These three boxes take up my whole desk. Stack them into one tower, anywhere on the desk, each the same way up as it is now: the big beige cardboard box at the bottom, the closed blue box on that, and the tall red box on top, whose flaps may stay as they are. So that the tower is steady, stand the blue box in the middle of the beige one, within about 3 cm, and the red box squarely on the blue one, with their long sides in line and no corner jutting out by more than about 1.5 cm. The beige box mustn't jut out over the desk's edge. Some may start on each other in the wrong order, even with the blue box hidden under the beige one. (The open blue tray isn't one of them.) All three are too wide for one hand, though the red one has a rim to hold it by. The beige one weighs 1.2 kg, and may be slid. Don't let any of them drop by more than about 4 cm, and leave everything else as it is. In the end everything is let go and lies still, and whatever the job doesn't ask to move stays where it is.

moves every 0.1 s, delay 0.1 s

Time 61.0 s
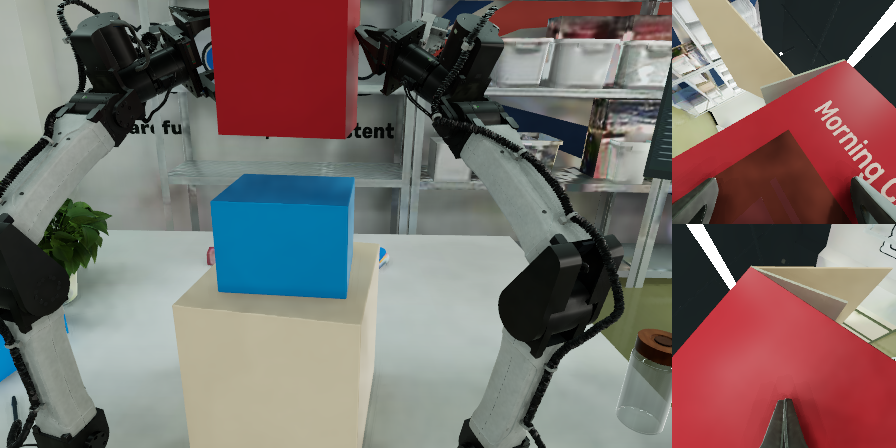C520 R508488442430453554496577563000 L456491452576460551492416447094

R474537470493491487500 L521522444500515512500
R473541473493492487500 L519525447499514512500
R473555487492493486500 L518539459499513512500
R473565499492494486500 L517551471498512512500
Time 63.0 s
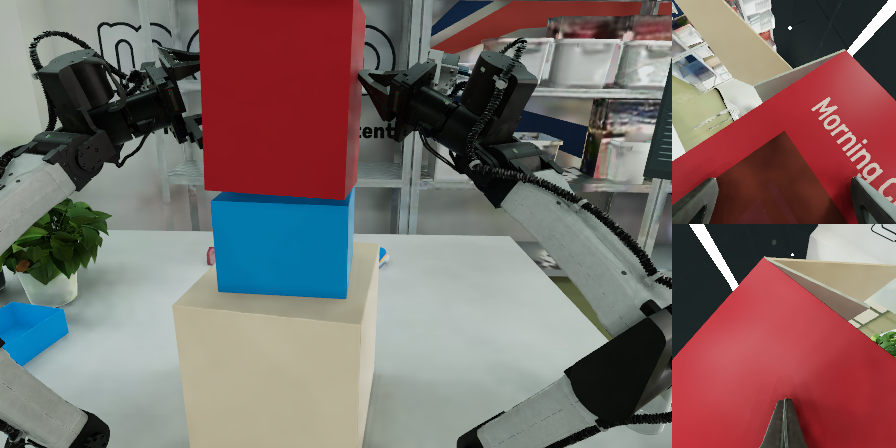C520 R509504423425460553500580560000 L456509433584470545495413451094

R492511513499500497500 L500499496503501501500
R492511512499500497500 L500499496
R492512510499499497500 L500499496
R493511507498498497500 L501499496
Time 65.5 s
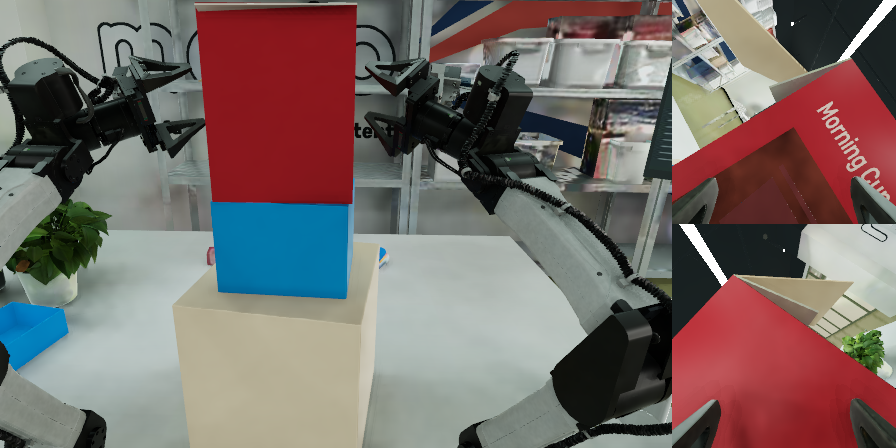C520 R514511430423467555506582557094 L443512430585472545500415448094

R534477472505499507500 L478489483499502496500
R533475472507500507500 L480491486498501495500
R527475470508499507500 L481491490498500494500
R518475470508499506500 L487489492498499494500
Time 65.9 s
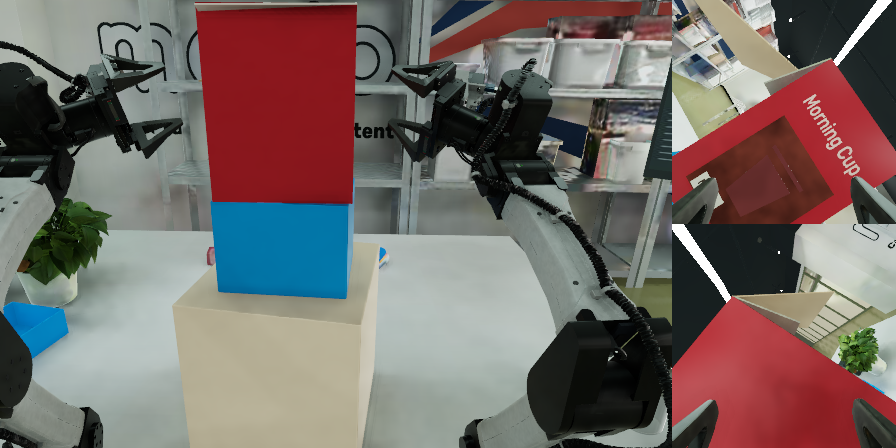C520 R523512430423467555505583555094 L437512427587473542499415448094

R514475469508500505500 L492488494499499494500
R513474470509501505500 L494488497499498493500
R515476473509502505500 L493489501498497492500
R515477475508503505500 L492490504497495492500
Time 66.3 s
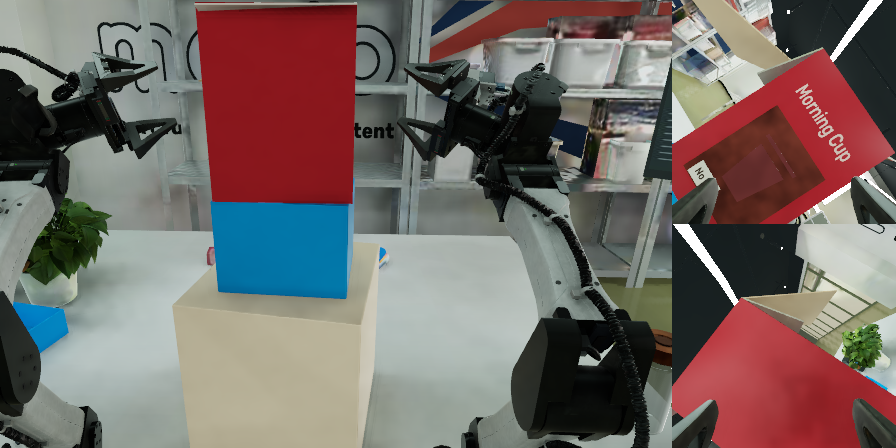C520 R526511428422467553503583556094 L437512424588474539499416446094

R514477475508503505500 L491490506496495492500
R513477475508503505500 L492491506497495492500
R509479477508503505500 L493491505498495493500
R506480478507503505500 L495492504499496494500
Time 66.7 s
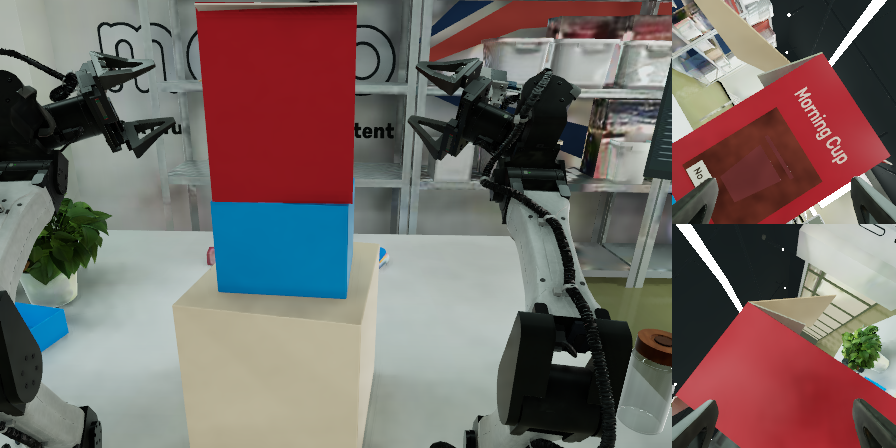C520 R530511427422466553503582557094 L436511424587472541497415448094

R504480479507503506500 L496494504499497496500
R504480481507504506500 L497496503499498497500
R505480482507505506500 L498498502
R505480483506505506500
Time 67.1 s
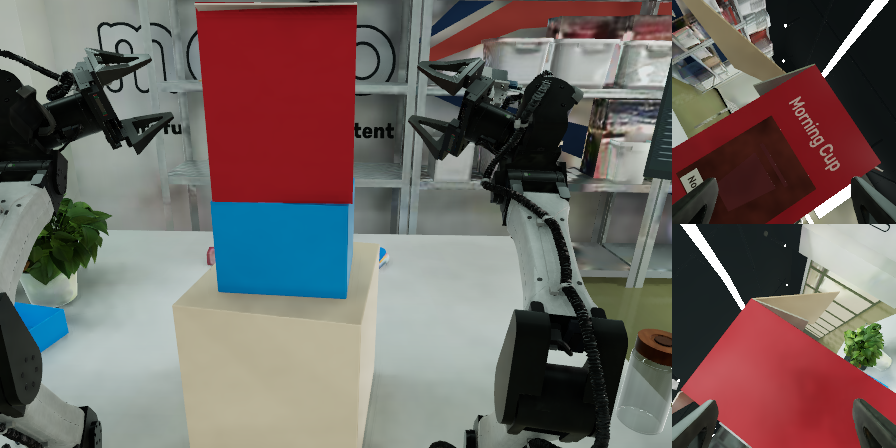C520 R529510426421466551501582557094 L435509425584469543495415448094

R505481484506505505500
R505483488505505505500
R505487494504504504500
R504491499502503503500
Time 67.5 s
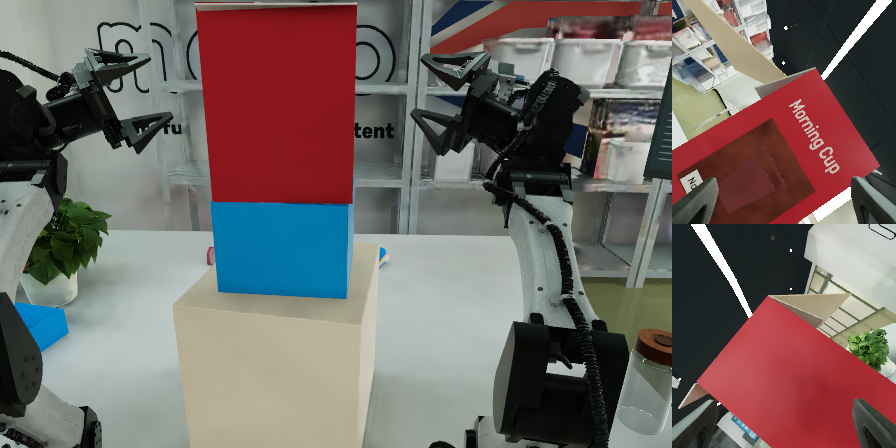C520 R530507422423461551501579561094 L435509425584469544495414449094

R502494500
R500496499
R500498499
hold
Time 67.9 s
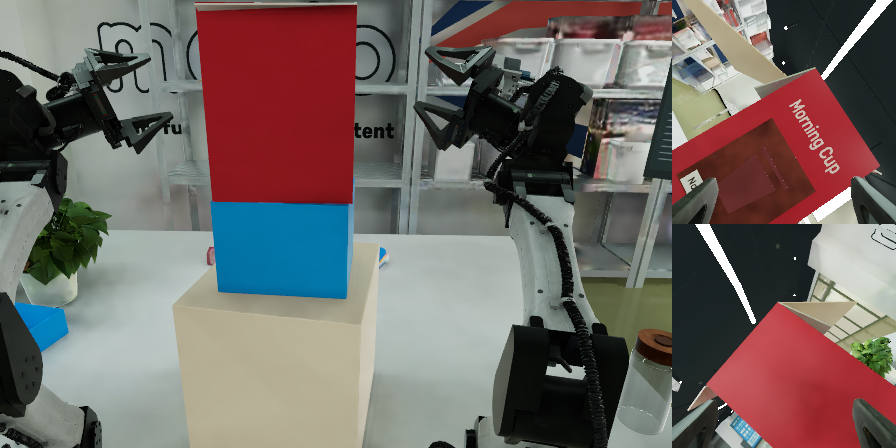C520 R531505421425459552501578563094 L435509425584468544495414449094

hold
hold
hold
hold
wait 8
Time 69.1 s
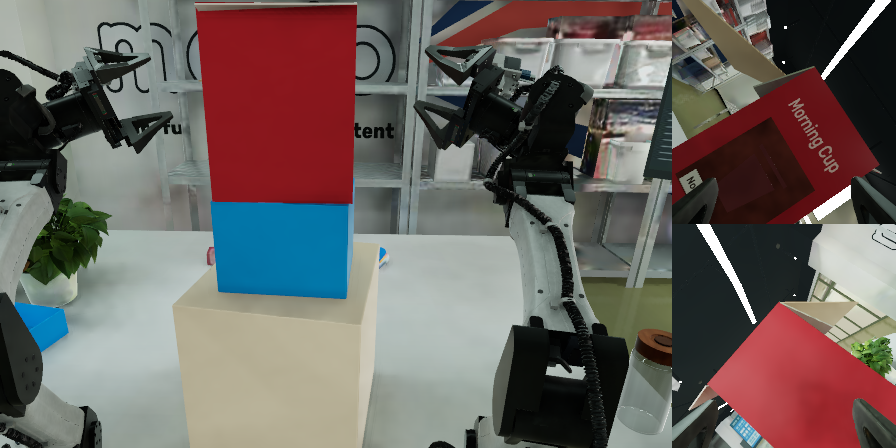C520 R530505421425459552501578563094 L435509425584469544495414449094

hold
hold
hold
hold
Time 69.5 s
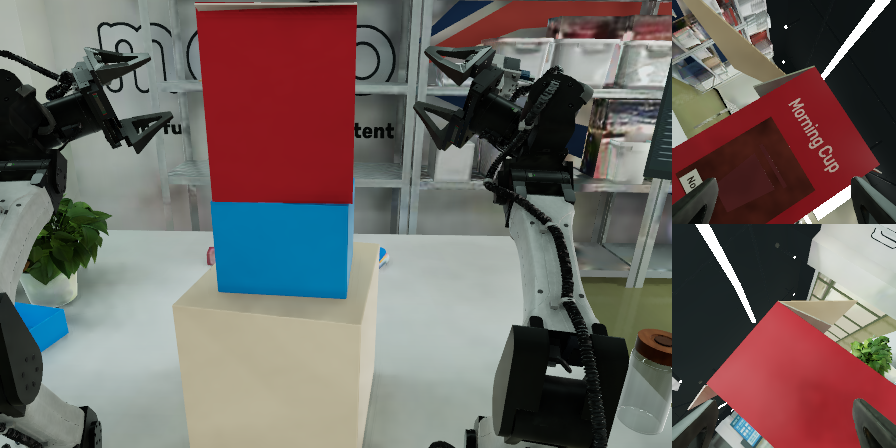C520 R530505421425460552501578562094 L435509425584469544495414449094

hold
hold
hold
hold
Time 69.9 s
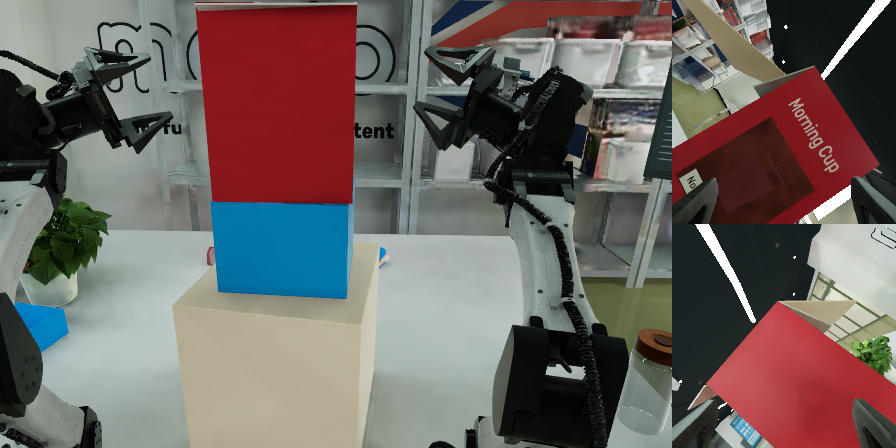C520 R530505421425460552501578562094 L435509425584469544495414449094

done
